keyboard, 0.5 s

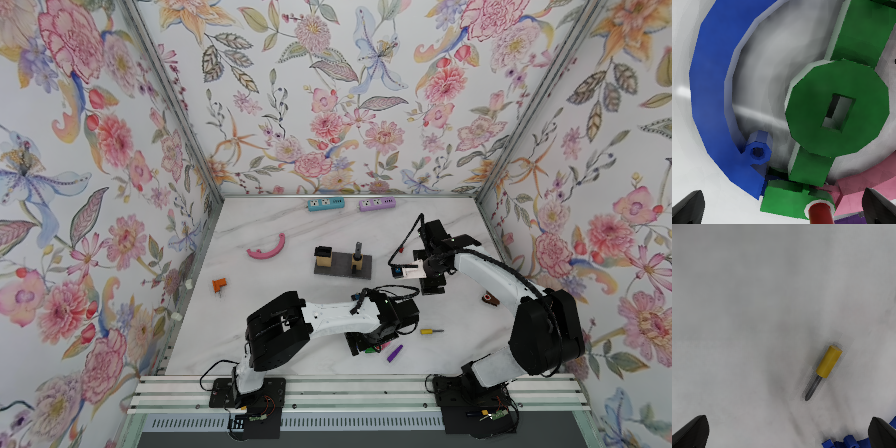R 274 792 432, -7 97 22, -9 -23 97, 90. L 99 849 256, -3 100 8, 93 0 36, 90. Camera 892, 0 77 63, 100 0 0

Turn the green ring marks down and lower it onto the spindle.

R> d14 r4 w4 i1 e5 j1 L> d12 r5 w32 i3 e10
